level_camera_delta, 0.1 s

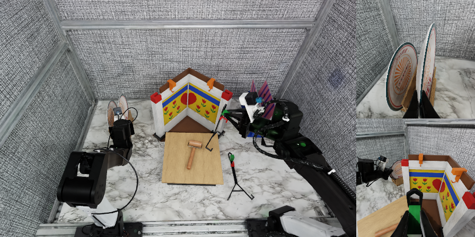R 179 518 462, -77 18 62, 63 0 78, 16. L -280 710 591, -35 26 90, 94 7 34, 5. Camera 873, 0 76 65, 100 0 0

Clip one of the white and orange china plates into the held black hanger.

R500500500500500500484 L499457505515499498495
